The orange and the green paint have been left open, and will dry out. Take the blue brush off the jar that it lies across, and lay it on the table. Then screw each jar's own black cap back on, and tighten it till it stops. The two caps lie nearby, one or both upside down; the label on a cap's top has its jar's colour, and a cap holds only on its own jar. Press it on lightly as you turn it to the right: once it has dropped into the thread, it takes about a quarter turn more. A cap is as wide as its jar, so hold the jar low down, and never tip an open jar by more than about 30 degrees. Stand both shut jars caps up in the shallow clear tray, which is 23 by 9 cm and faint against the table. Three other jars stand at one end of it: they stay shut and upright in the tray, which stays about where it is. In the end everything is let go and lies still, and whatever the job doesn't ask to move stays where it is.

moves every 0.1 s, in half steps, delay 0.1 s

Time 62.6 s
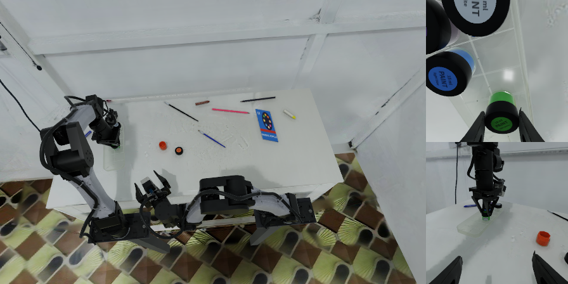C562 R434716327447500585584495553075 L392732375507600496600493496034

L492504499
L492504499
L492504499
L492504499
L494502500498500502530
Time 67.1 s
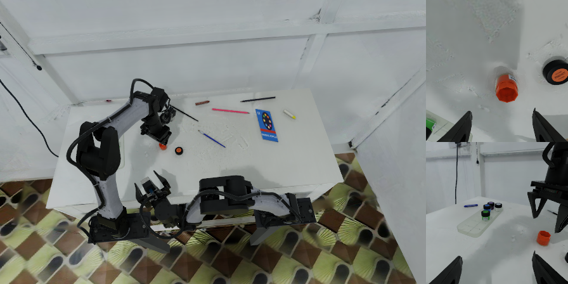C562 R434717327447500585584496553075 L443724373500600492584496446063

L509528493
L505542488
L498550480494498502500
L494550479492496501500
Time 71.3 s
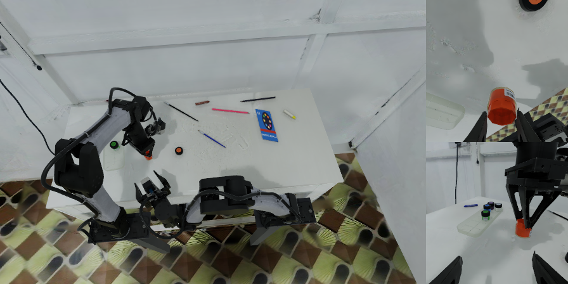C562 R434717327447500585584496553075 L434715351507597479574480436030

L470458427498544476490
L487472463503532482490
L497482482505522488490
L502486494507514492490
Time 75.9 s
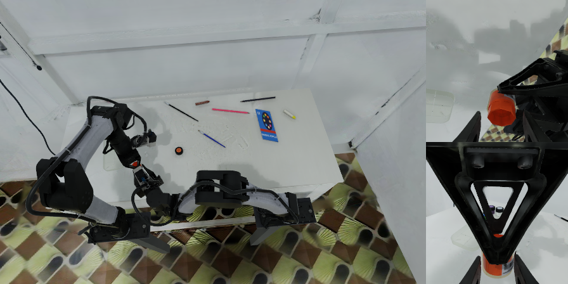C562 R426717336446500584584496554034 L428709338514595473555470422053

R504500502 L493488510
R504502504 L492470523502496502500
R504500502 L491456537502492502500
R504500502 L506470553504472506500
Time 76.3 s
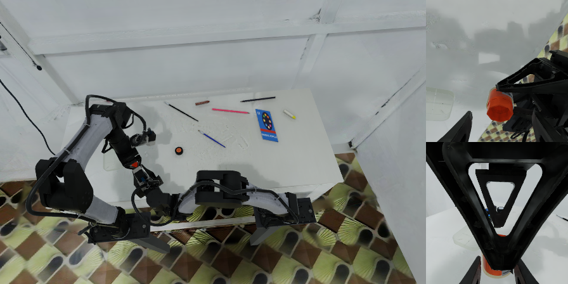C562 R425717336445500584583496555034 L428705339515595474556470423063

R504500502 L522498554499454510500
L540522547497438514500
L555532544497430514500
L559538541497426516500
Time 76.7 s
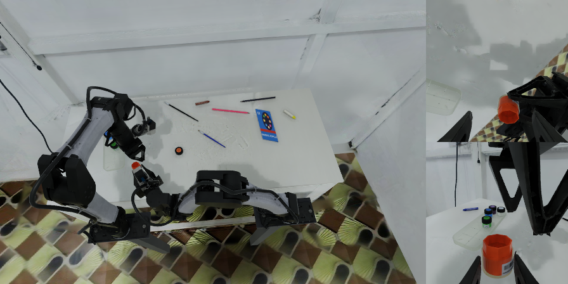C562 R425717336445500584583496555034 L432704347516597480572475435063

L557542537495420516500
L556546534493418517500
L554548532492418519500
L550550534494418522500
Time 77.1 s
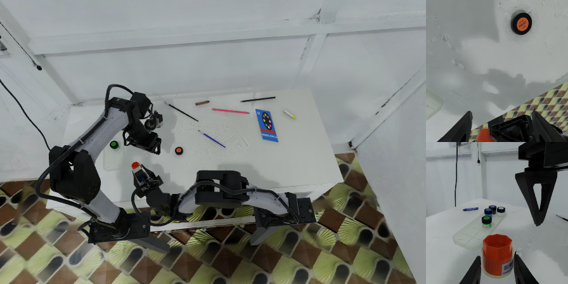C562 R425717336445500584583496555034 L442710355518597487591478464063

L549548540496418522500
L547546546500416524500
L546544550502416524500
L546544548502416524500
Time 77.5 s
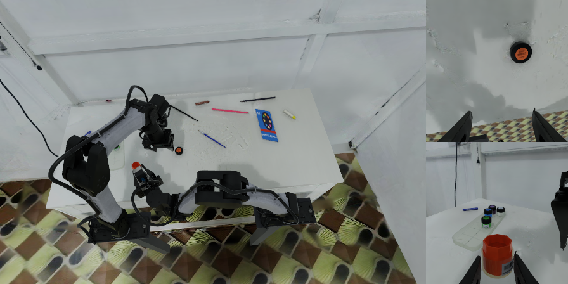C562 R426717336445500584584496555034 L452717361516598491599484501063

L546544548502418524500
L537538543504430522500
L529534538506440521500
L512522529507460517500
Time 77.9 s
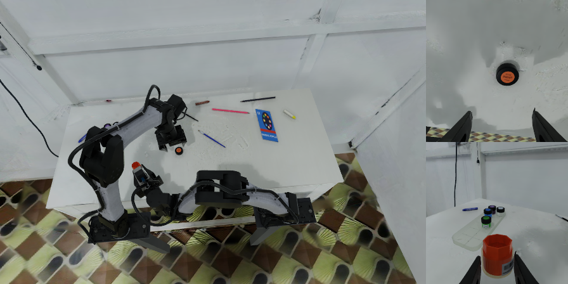C562 R426717336445500584584496555034 L459723367511599494593491536063

L502516524505476514500
L494512520505488512500
L495512518505494512500
L493514513503498512500
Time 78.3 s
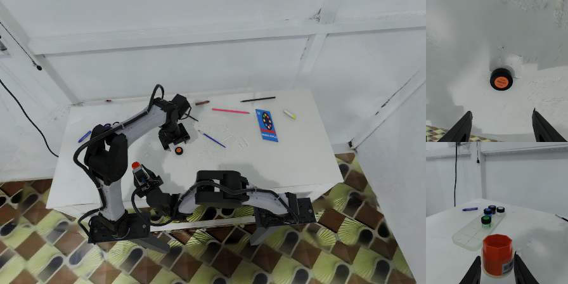C562 R426717336445500584584496555034 L460723369510599496588493548063

L493514513503500512500
L493512508503500510500
L496506504502500506500
L498500504
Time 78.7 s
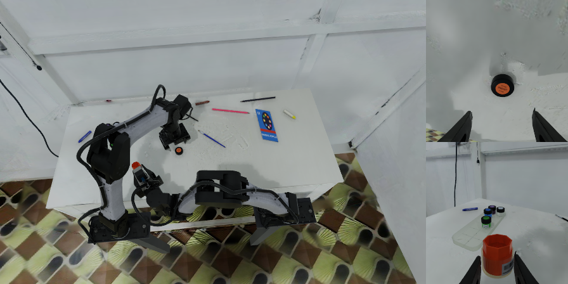C562 R426717336445500584584496555034 L459725370506600498587496548063

hold
hold
hold
hold
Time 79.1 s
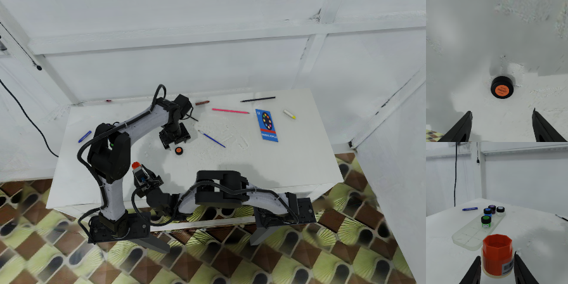C562 R426717336445500584584496555034 L459725371505600498588496548063

L500508498
L500516500
L500530498
L498542496
L493552487
L490558479492500505500
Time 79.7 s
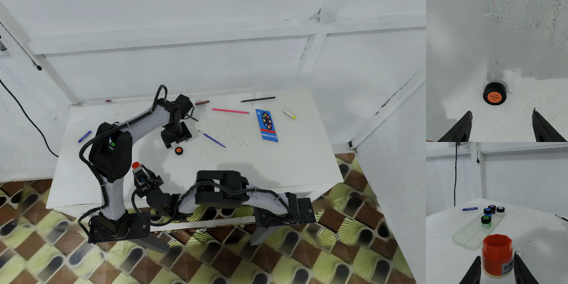C562 R426717336445500584584496555034 L461727373507600501587493548063

L488554479492500505500
L488548479494500504500
L488538479494500504500
L488532479494500504500
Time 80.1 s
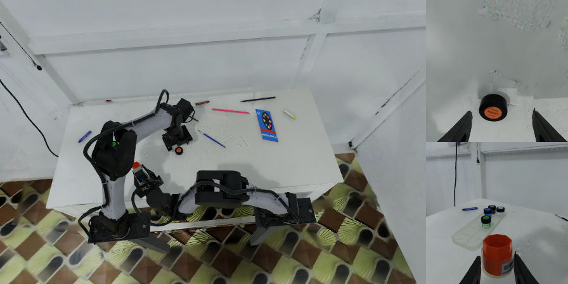C562 R426717336445500584584496555034 L461733373506600501587494548063

L490524479494500504500
L490520479494500504500
L490518479494500504500
L490518479494500504500
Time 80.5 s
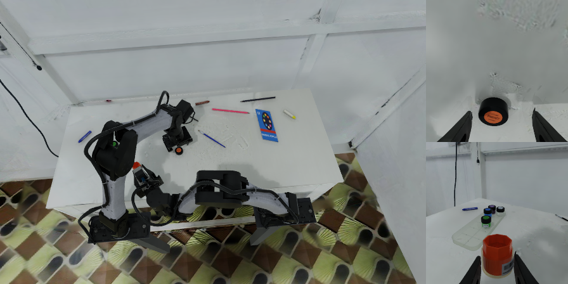C562 R426717336445500584584496555034 L461735373506600501587494548063

L490518479494500504500
L491514485494500504500
L497508492
L498504496
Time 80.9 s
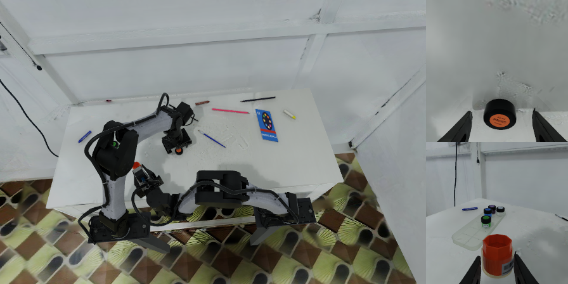C562 R426717336445500584584496555034 L460737371505600499588496548063

L498502496
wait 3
L500500500500500500491
L500500500500500500491
L500500500500500500482
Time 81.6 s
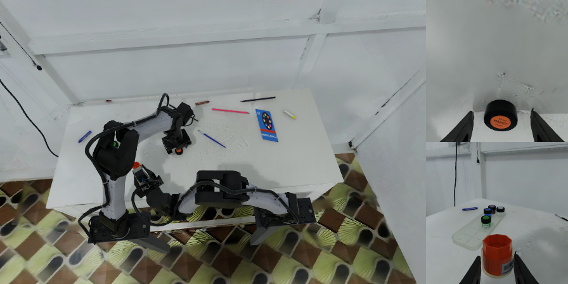C562 R426717336445500584584496555034 L459737371505600498588497548057

L500500500500500500482
L500500500500500500482
L500500500500500500482
L500500500500500500482
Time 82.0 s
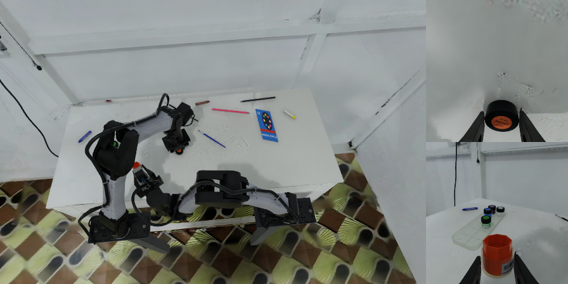C562 R426717336445500584584496555034 L459737371505600498588497548035

L500500500500500500482
L500500500500500500491
L500500500500500500491
L500500500500500500491
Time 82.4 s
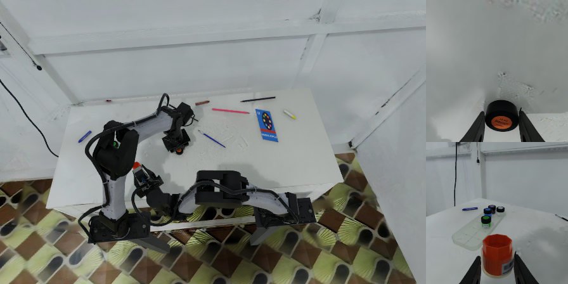C562 R426717336445500584584496555034 L459737371505600498588497548034

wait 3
L500474500
L500448500
L494418500502488498490
L495392508506478494490
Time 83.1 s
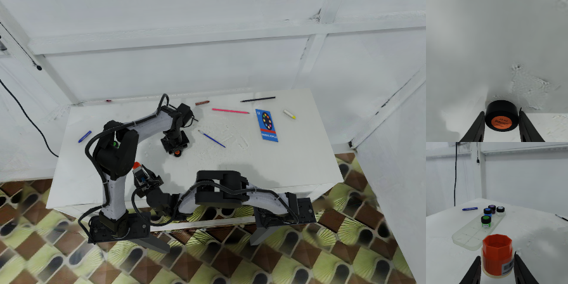C562 R426717336445500584584496555034 L457736367501600492587503549034

L487388509511458491490
L479392510513444489490
L470406502509434491490
L464414495505428490490
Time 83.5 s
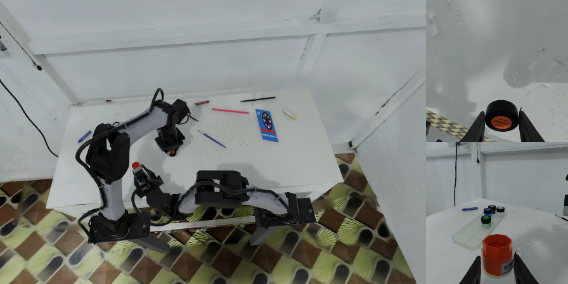C562 R426717336445500584584496555034 L451724363499599489575508566034

L465420491503426490490
L465420485501426490490
L463424481501426492490
L464426479501426492490
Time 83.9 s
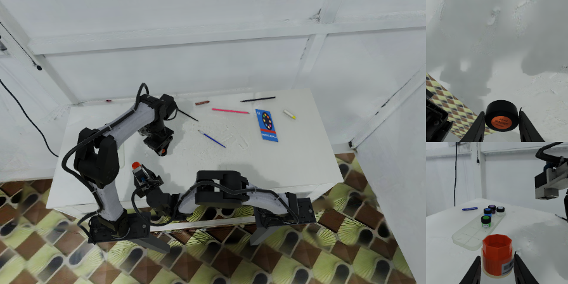C562 R426717336445500584584496555034 L443717359502599486551511585034

L462430475499426492490
L460434473498426494490
L456444467496426494490
L453454462494426494490
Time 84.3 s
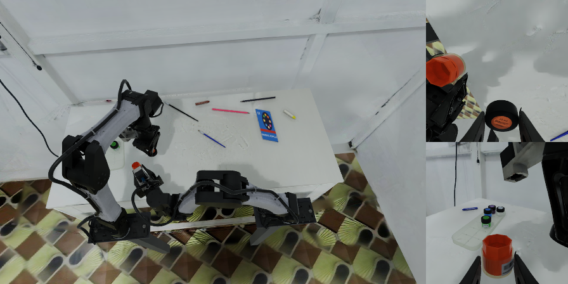C562 R426717336445500584584496555034 L434709354506599484518515597034

L445464456494426494490
L441472453494426494490
L449478458496438496490
L463480465498450494490
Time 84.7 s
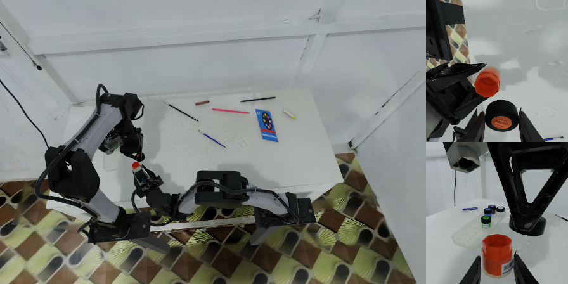C562 R426717336445500584584496555034 L422706346511598482481520596034

L481484481500468494490
L495484490502482494490
L502484494504490494490
L504484494505492492490
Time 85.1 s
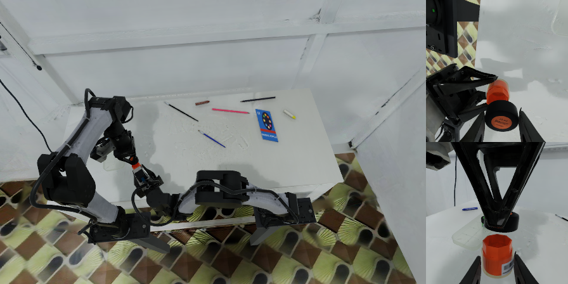C562 R426717336445500584584496555034 L418705342513598482467521592034

L504484496505494492490
L504484496505494492490
L502486498504496494490
L502492498
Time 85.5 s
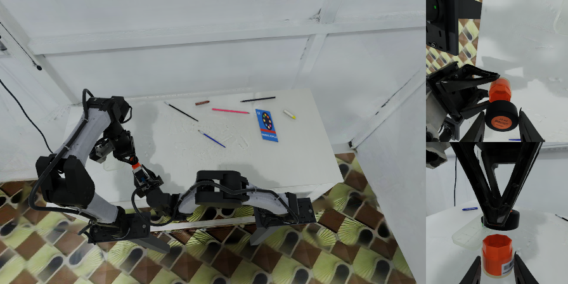C562 R426717336445500584584496555034 L418704342515597483465521591034

hold
hold
hold
hold
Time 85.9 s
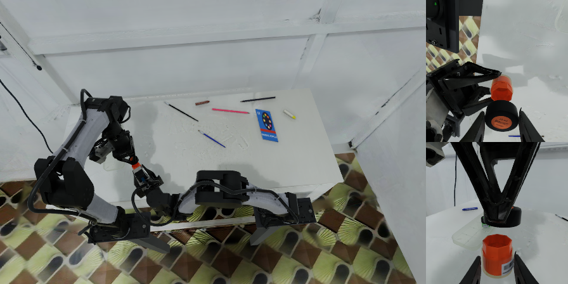C562 R426717336445500584584496555034 L418703341516597484465521591034

L496506498
L494512494
L496518494
L498520498
L500522498
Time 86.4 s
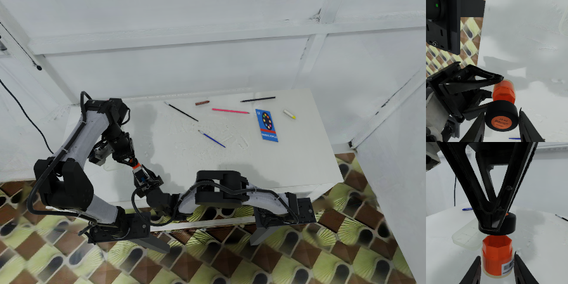C562 R426717336445500584584496555034 L418705340517597483464522591034

L502522498
L504522498
L504520498
L504516498
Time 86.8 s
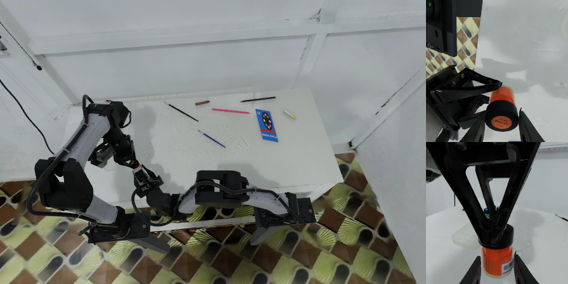C562 R426717336445500584584496555034 L418709340517597484464521591034

L502518496
L500518496
L502520496
L500518496
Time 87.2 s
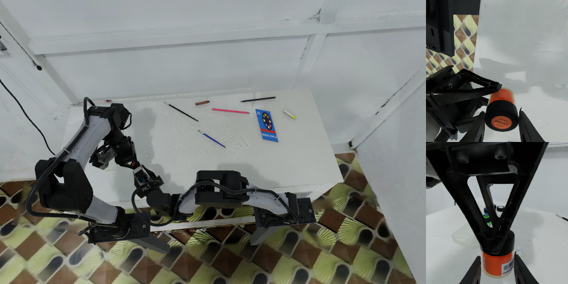C562 R426718336445501584583495555034 L418710339518597485464521591034

R500494500 L500514496
R498494500 L500512496
R498494502 L500512496502532498490
R498494502 L500512498507562492490
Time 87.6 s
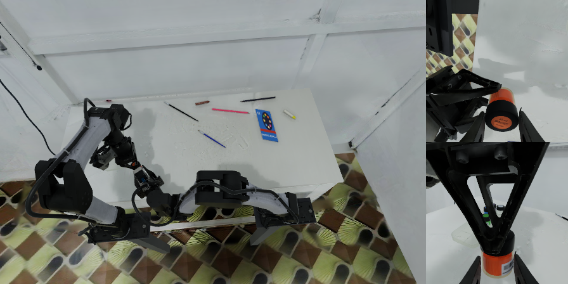C562 R426718336445501584583494555034 L419711339518597486464520591034

R498494500 L500512496511588487490
R498494500 L500512498513602483490
R498494502 L500512498516610481490
R498494502 L500512498516614481490
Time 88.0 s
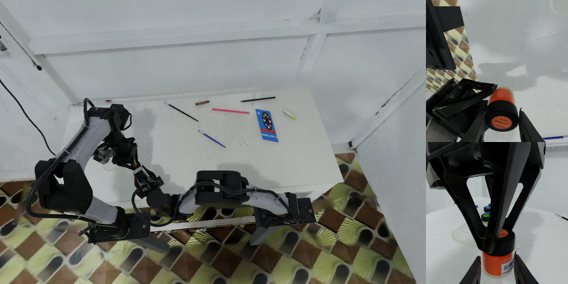C562 R426718336445501584583495555034 L420711341521597485498516599034

R498496502 L500512498516614481490
L498512498516614481490
L498512498516616481490
L498512498516616481490
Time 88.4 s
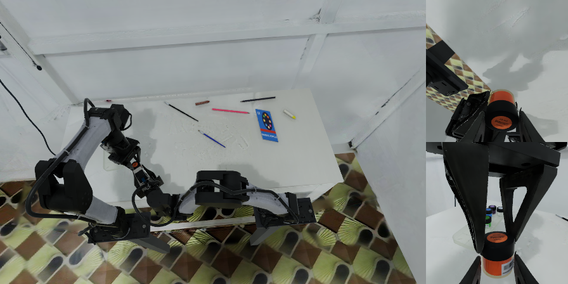C562 R426717336445500584584496555034 L422711342523596482553503584034

L498512498517616483490
L498512498515616483490
L498510498515616483490
L498510498517616481490
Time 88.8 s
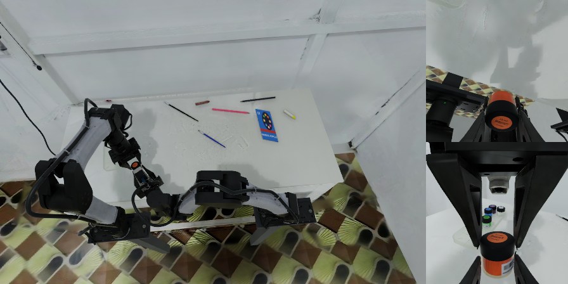C562 R426717336445500584584496555034 L424711342523595479584491553034

L498510498517616481490
L498510498517616481490
L498510498517616483490
L498510498517616483490
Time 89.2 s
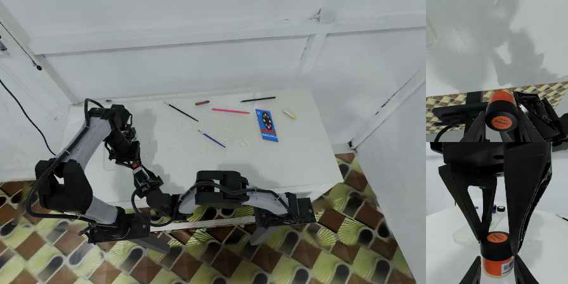C562 R426717336445501584583495555034 L426710341522595476598479504034

L498508498517618483490
L498510498517620481490
L500500500500500500490
R494500498496496506490 L500500500500500500490
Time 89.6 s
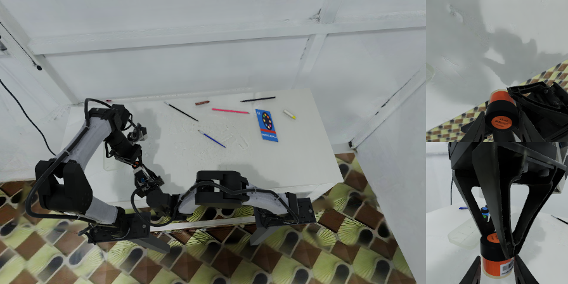C562 R427717337448500585585492552034 L428710340523594476590470467034

R492500495495494508490
R496500498
hold
L504508500500498500490
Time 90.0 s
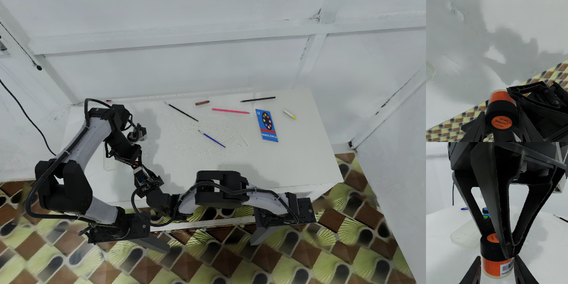C562 R426717336446500584584495554034 L428710340521595476590471468034

L504512498498492502490
L504516496498488502490
L504516496500506498490
L506512496502522494490
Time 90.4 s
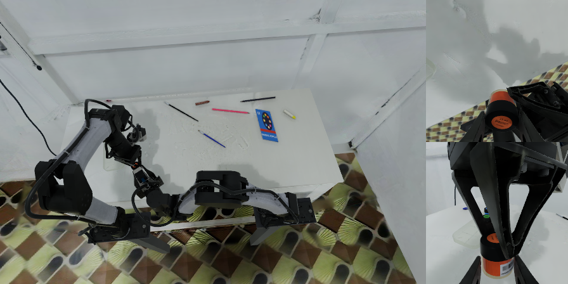C562 R426718336445501584583496555034 L427710340521595476591473470034

R502494502 L506508496507548488490
R502494502 L506508496511572485490
R500494500 L500500500500500500490
R494494496498496506490 L500500500500500500490
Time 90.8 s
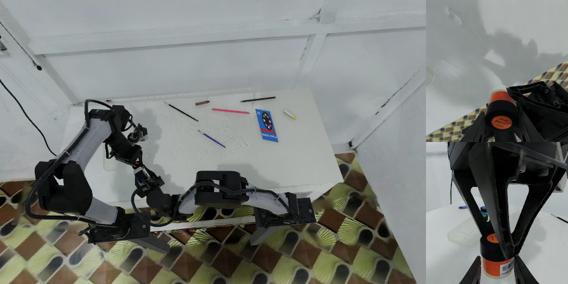C562 R427718337448501585585492552034 L428710340523595477589470465034

R492494495496494506490
R496494498
R498494498
R498494500 L504500502
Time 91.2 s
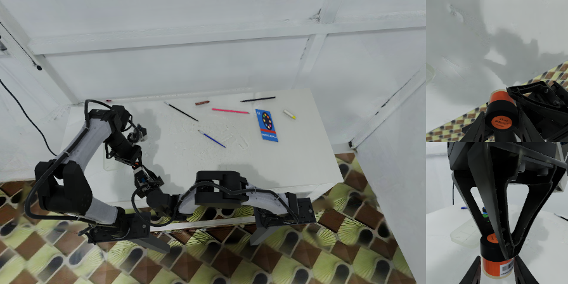C562 R426718336446501584584495554034 L428711340522595477590471467034

R498494500 L504500502
R500494498500500502540 L504500502
R500494498500500502540 L502500502
R505496492500500500534 L498498506
R509500487505502492500 L491496511
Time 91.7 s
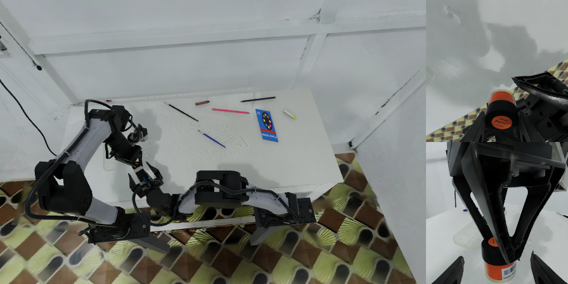C562 R426717336445500584584500555074 L428710340523595476588470464034

R525504468505502490500 L472490530502494504490
R538512451505502488500 L450486548504490506490
R549520440505502484500 L415494564509476517490
R551528434505504482500 L388506568512466527490
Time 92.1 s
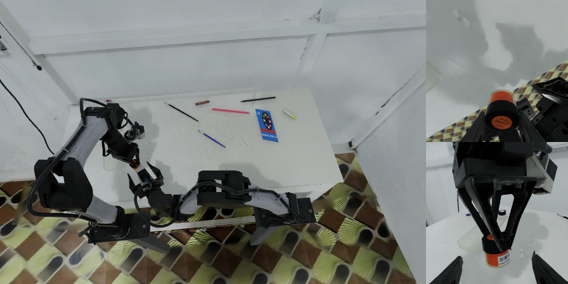C562 R427714333445498583583504555075 L424709343524595478589470467034

R544530455507506483500 L369516564513458535490
R534528479507508483500 L361522565515454539490
R527528494508508481500 L365528556511454539490
R524530496508506481500 L374534548509454539490
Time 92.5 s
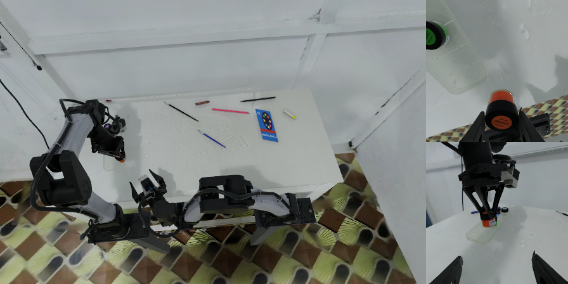C562 R430713327444498583583505556075 L406713353516598490597482482034

R522530496508506481500 L411548531502466528490
R522528496508506481500 L445560512498478520490
R516522495507504483500 L470566494491486511490
R510516495505502486500 L479564486489488509490
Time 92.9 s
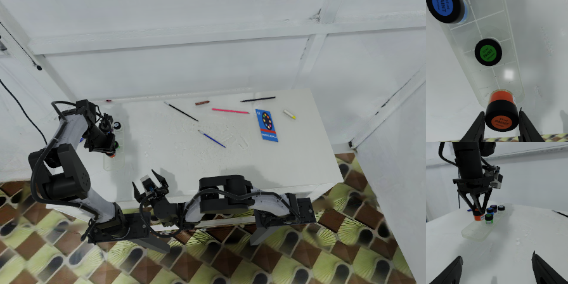C562 R432715327446499584584501554075 L394720360506600499600493494034

R504512494503500490500 L481552488491488507490
R502506496 L483542489491488507490
R500504498 L483534491491488507490
L483528493493488508490
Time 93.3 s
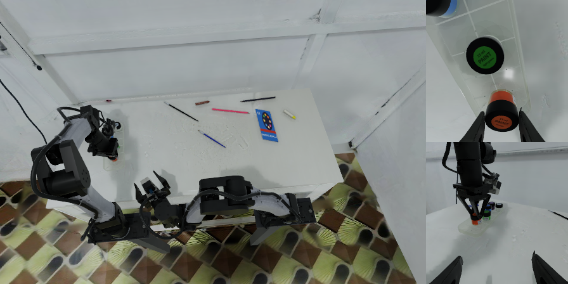C562 R433717326446500584584496554075 L394727359506600497600493494034

L485522493493488508490
L485516491493488508490
L485514493493488508490
L485514493493490508490
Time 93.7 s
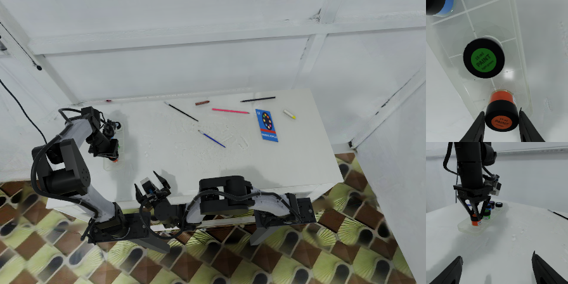C562 R434717326446500584584495554075 L394728359506600497600493494034

L485514493493490508490
L483514493493490508490
L487510493493490508490
L490506495496492506490
L494502498
